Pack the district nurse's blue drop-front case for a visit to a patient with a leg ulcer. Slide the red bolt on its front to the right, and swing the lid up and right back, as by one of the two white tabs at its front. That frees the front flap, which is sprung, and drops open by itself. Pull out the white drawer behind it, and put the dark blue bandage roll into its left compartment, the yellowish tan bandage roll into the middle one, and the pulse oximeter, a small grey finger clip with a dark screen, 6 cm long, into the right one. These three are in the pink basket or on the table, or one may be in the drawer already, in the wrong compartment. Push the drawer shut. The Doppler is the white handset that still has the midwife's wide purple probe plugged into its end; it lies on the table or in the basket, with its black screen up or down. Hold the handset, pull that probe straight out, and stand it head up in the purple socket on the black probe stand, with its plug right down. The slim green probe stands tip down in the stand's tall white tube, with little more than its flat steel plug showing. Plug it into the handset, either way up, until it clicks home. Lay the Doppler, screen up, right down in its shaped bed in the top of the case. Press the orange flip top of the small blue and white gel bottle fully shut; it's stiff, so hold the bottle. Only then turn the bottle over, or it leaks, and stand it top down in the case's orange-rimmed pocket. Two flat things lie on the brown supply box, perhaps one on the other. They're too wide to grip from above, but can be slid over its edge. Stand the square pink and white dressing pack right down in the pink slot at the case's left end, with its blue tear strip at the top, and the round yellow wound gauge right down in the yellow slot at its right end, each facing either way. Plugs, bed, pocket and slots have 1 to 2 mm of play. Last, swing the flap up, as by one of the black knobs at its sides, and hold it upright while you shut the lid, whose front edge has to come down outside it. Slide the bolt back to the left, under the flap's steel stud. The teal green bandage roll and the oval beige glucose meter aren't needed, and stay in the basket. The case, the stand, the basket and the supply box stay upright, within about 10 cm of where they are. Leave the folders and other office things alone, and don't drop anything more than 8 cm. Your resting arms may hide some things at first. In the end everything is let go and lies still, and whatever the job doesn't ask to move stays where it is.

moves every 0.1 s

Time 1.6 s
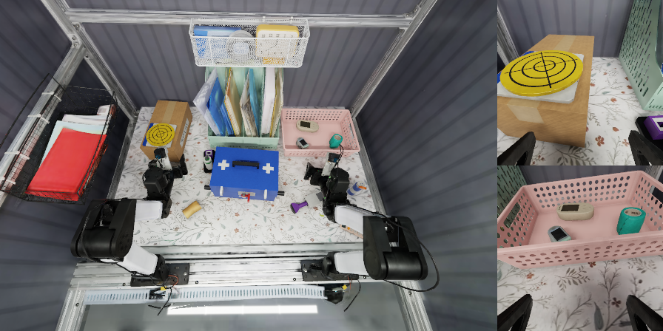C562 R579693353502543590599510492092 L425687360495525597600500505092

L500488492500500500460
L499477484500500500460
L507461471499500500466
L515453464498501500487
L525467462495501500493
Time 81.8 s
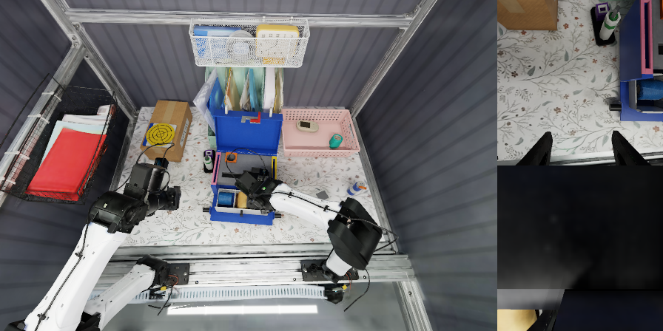C562 R515703316500597526599503490036 L440663310503588548600500493059

R502502498
R500501498
R499500499
hold
R499500499500500500514 L511506494501500500495
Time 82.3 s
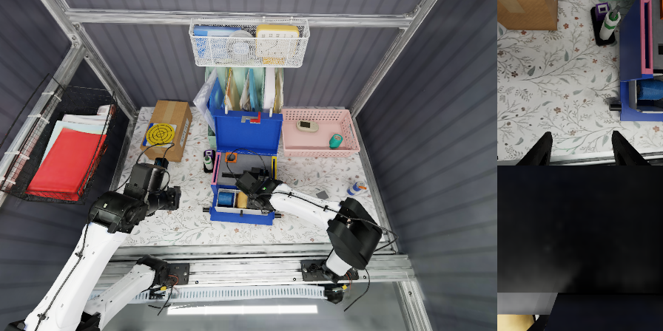C562 R515703315500597525600502491038 L440663310503588548600500493059

R499500499500500500508 L522512488503500500495
R500500499 L532516483504499500490
L532515484506496499490
R502500498 L527512490507493499493
R502495498 L525512491508491498500
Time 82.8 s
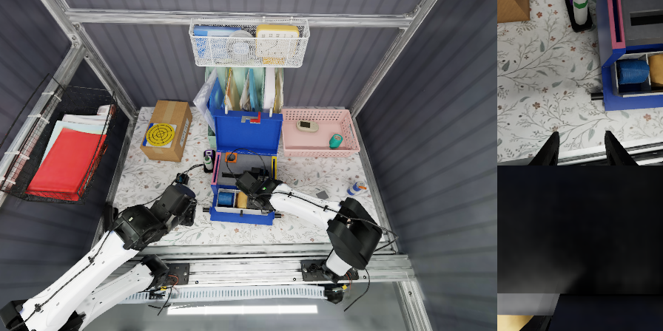C562 R515703316500597526600503491044 L454670301505587550599503485045

R503491497 L526512491508490498500
R503486497 L529514489508490499500
R503477498 L530516489507490499500
R504468498 L530516489507490499500
R504462499 L529515489508490498500
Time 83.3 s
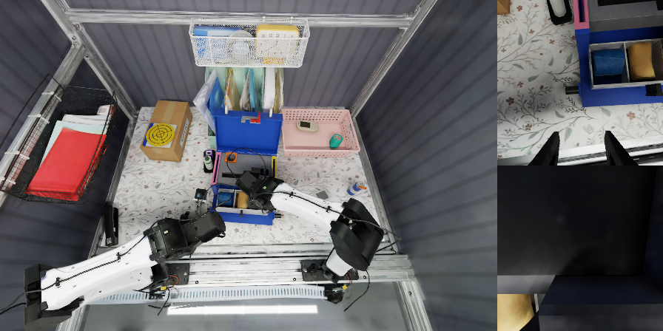C562 R516700315501597524600501491044 L468677294503583555599505486045

R501467500 L520510495507491498500
R508469496502504501500 L520511495507491498500
R515469492502508500500 L523512495507492498500
R521465490503512499500 L531516490508494499500
R517469493503511500500 L524511494506495499500
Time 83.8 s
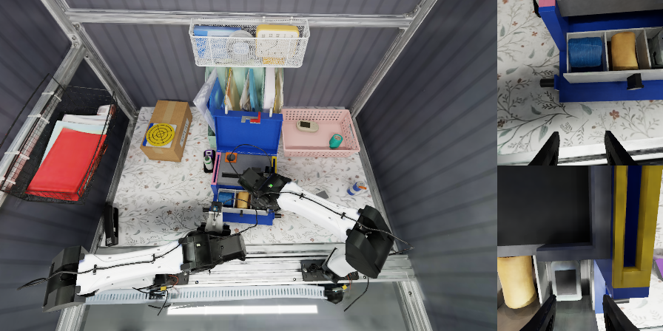C562 R520691313503597525599500486044 L478685288501580560599507489045

R519473492504513499500 L527509498507494497500
R523476489504515499500 L532507502508495496500
R527475486504517498500 L540510501509496496500
R523479487504514499500 L532508501508497497500
R527482486504515497500 L528505514508497496500
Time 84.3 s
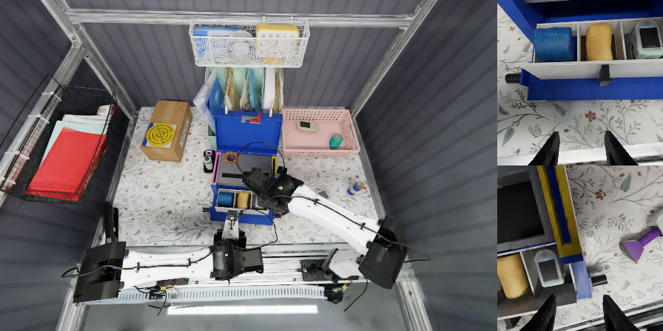C562 R527684309508596527595500470044 L490691286501576565600506492045

R530484484503517496500 L526504527509498495500
R533484483503518496500 L527505533509499496500
R538485485504521495500 L522506538508500497500
R544487488505524495500 L517506539507501498500
R548494495506527494500 L511504537506502499500
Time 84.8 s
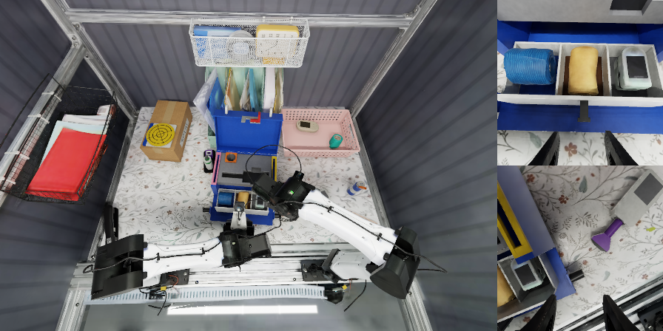C562 R538680305518594527587498450044 L497694298504571570600499495045

R550498501506529493500 L506506533504502501500
R549505510506528493500 L504507531503503503500
R546510515507526493500 L504506532501502504500
R536509514506520495500 L503506526500502503500
R531511517507517495500 L503504526500502503500
